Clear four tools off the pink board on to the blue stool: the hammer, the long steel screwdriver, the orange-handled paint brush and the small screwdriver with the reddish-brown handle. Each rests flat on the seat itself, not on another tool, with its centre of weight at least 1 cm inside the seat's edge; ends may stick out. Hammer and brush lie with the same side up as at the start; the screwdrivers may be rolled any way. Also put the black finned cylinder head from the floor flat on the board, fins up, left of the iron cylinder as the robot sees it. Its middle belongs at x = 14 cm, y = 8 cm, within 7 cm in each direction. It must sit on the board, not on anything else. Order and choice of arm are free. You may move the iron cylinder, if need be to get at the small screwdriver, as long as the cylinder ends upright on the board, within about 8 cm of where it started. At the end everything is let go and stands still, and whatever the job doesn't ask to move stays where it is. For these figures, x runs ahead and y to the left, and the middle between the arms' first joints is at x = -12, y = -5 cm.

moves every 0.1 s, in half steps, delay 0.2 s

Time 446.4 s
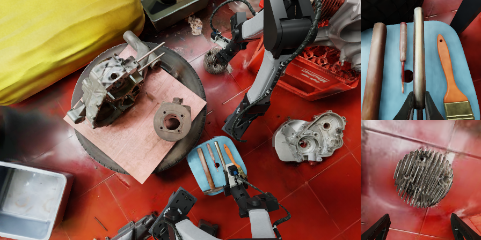C583 R556714357487598512571501571082 L551707220476575561594503534016

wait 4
R497514507 L502510499
R492530513 L502520499
R485542523 L502534499
R479546532 L500546500
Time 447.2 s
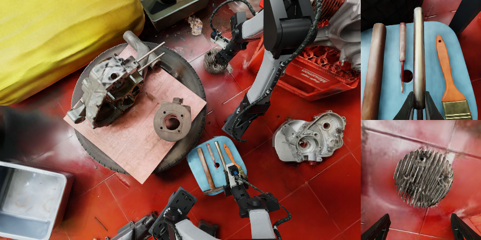C583 R556715357487598511571501571082 L551707220476576561594502534016

R478544538504502499500 L496552498
R475542538506502501500 L493550497
R483534527 L493542497
R490524520 L494538499
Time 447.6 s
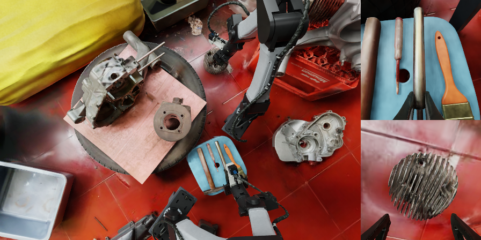C583 R554722359487599510571502570082 L552711220477576561594501534016

R492514516 L493532497
R492512516 L490526497
R492516513 L490522497498500504514
R493520510 L490520497498500504513
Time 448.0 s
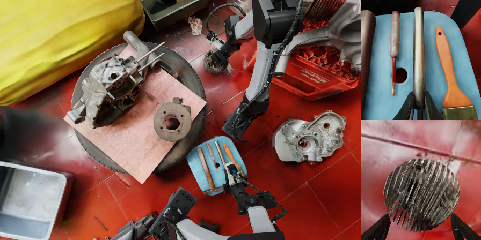C583 R553725361487599511572502570082 L553713220478576562594500534016

R491524509 L488520497498500504512
R490526510 L488522494
R490526510 L489512491
R488528511 L491498487
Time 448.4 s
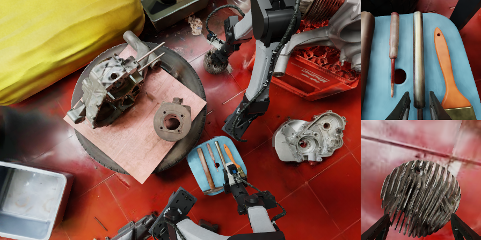C583 R553727362487599511572502570082 L553713221478575562594499534028

R489526513 L495468484
R491526514 L496444478
R491524514503500498495 L506410471
R491522514503500498495 L511388465
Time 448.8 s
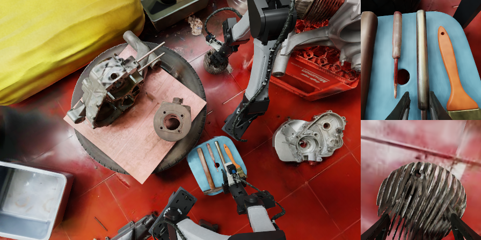C583 R552730362487599511572502570082 L551713220476575562594502534028

R493518510 L506388464
R495512511 L494398465495496504500
R499510508 L482428471493496507500
R497510507 L480448475494496509500
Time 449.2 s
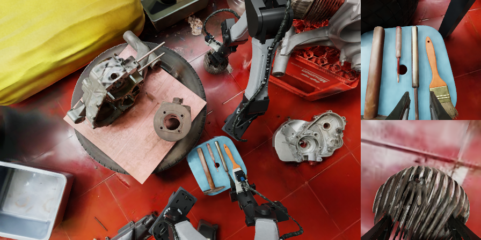C583 R551732363486598511572502570078 L556697217480575563595497532028

R497510507 L480472480495496506500
R497510507 L485482483495496504500
R499508506 L491488487494496499500
R500504503 L495488489493496497500
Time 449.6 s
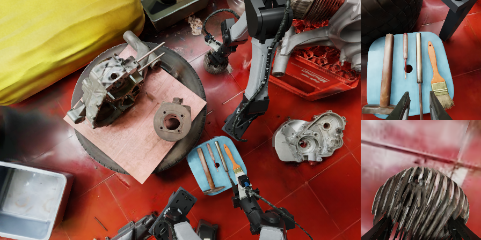C583 R551733363487598511572502570078 L555690215477574563594501533028

L499490488495498496500
L500490490495498496500
L500492490495498496500
L501496492
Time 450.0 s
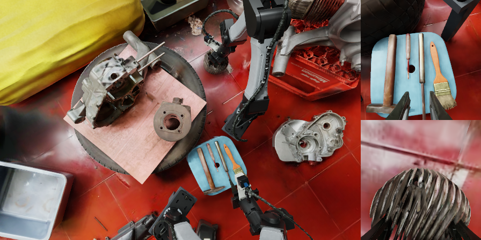C583 R551733364487599512572501570078 L554690214476574563594502533028

L501500494
hold
hold
hold
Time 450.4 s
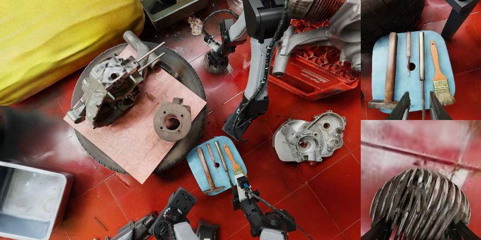C583 R551733364487599512572501570078 L554689213476575561594501534028

hold
R501500502500500500491
R501500502500500500491
R501500502500500500494
R501500502500500500494
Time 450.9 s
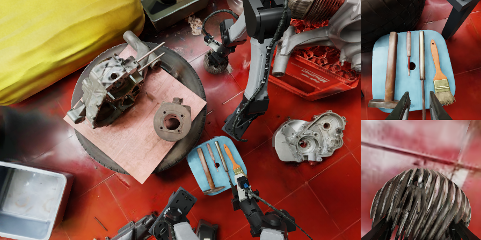C583 R551733364487599512572501569076 L554689213476576561594502534028

R501500502500500500494
R501500502500500500460
hold
hold
hold
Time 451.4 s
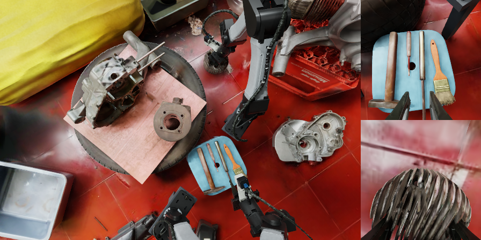C583 R551733364487599512572501569076 L554689213476576561594502534028

hold
R500490500
R500482500
R500454500
R500428500
R495384494
R486346491502496503490
R469312485504494505490
R457302472502492506490
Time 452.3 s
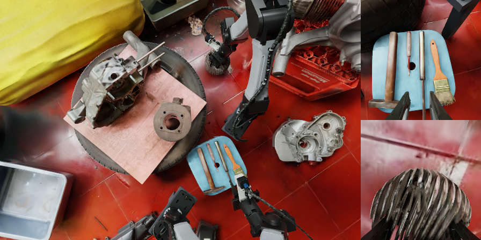C583 R552727361490599508572502569076 L554689213476576561594502534028

R445306441496488505490
R443316418491488504490
R440324403486488505490
R437324400488488504490
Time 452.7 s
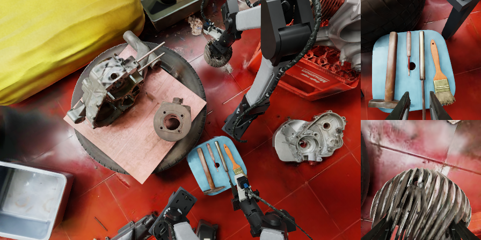C583 R546700360489599512568499574076 L554689213476576561594502534028

R431326397492488506490
R426330393493486507490
R423340383493486507490
R424348377492486506490
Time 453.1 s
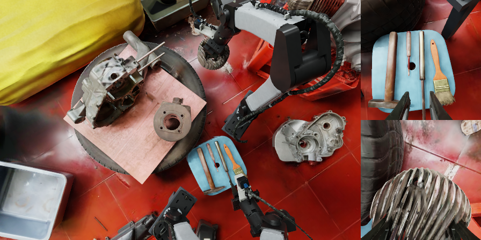C583 R535677347488599507560502580076 L554689213477576561594501534028

R424358367492486506490
R424362365493486507490
R425372359495484506490
R427378358496486508490
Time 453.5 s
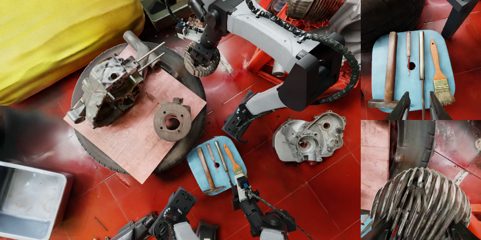C583 R519658330487599503548504588076 L554689213477576561594501534028

R425390355497486510490
R426400356497488510490
R421418357496490508490
R416434360496492508490
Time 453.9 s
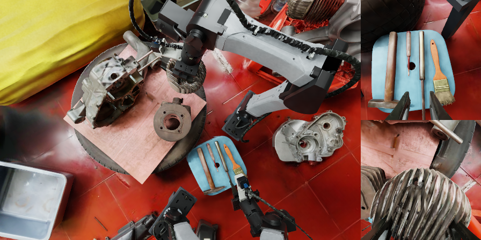C583 R503643308484599500532505595076 L554689213477576561594501534028

R412450364497494510490
R408456366498496514490
R402464368499500516490
R396470370498502518490
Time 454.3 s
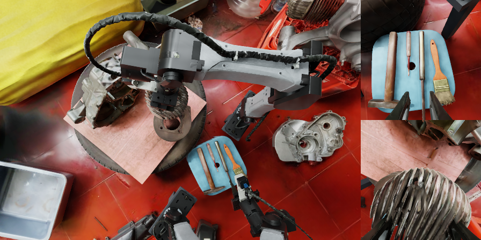C583 R487637285484599497519506598076 L554689213477576561594501534028

R394482374498502518490
R395490378500502520490
R408502396500502517490
R419508408502500516490
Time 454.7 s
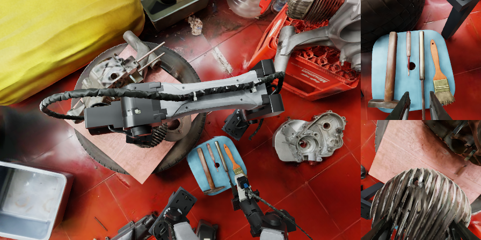C583 R472639265483599497514505599076 L554689213477576561594501534028

R442520431504498512490
R457530444506498508490
R475544466505498506490
R482552476503496508490
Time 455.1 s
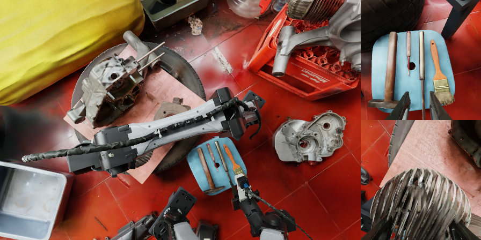C583 R459651247485599500509502600076 L554689213477576561594501534028

R485546486501498512490
R485538493499500513490
R483512493497500517490
R479494491496500518490
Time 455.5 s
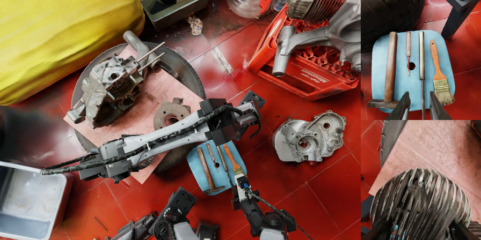C583 R459666243491600503507498600076 L554689213477576561594501534028

R479474491496500518490
R481464491497500517490
R486462495498500514490
R492462496498500511490
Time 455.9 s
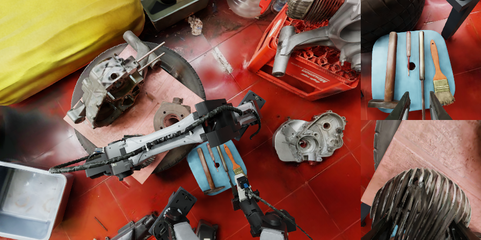C583 R458672243489599503507498600076 L554689213477576561594501534028

R495462496498500511490
R495462496498500511490
R495464496498500511490
R495464496497500510490
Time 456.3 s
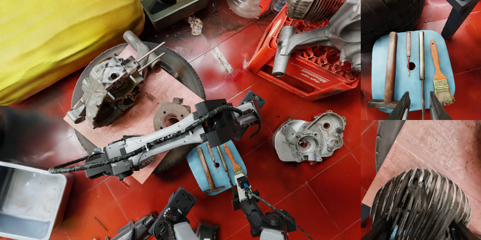C583 R457672243488599503507498600076 L554689213477576561594501534028

R496466498497500510490
R497468500499500508490
R497472500497500507490
R497484500
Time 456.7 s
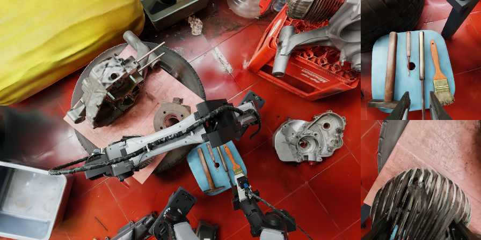C583 R457670243486599503506498600076 L554689213477576561594501534028

hold
R499506498
R499506498
R500506500
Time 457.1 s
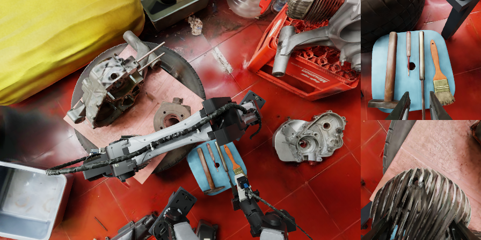C583 R457667243483598502507499600076 L554689213477576561594501534028

R500506500
R499506498
R500506500
R499506498
R500506500
R499506498
R500514500
R500522500
R500538500
R500550500
R500550500
R496544498
R493538497
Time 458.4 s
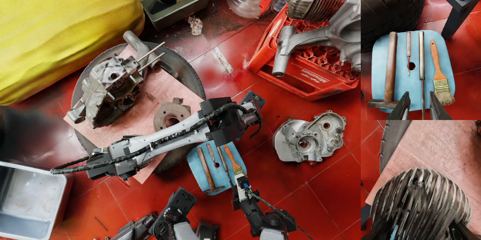C583 R457671243484599502506499600076 L554689213477576561594501534028

R493536497
R496530498
R499526498
R500522500500500497514
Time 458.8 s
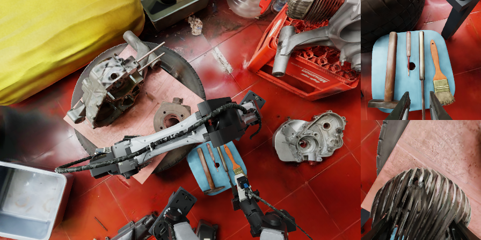C583 R457674243482598502507500600076 L554689213477576561594501534028

R502522499500500497508
R503522500502500496507
R510524503503500493500
R512524503503500490500
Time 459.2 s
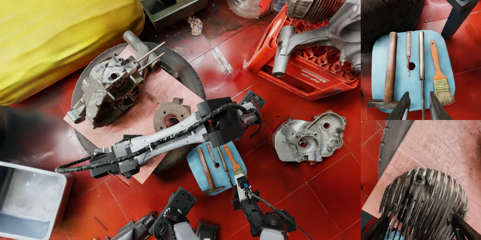C583 R455674242480598501507501600085 L554689213477576561594501534028

R512524503504500492500
R512524503503500493500
R514516505503500493500
R515510504503500493500
R512496503503500493500
